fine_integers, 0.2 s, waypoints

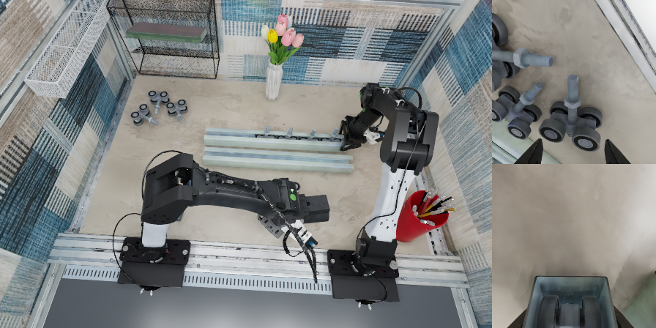R 427 -294 27, -1 26 -97, -100 0 1, 55. L 99 -53 88, 28 -5 -96, -72 64 -25, 49. Camera -191 41 877, 51 1 -86, 6 -100 2
42735,-29385,2684,-20892,20862,2813,5520,9869,-5326,8836,-12085,26291,-2426,4892

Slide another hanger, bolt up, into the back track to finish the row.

42542,-29342,2097,-20887,20990,2772,4544,9918,-5561,8737,-12145,26259,-2540,4874
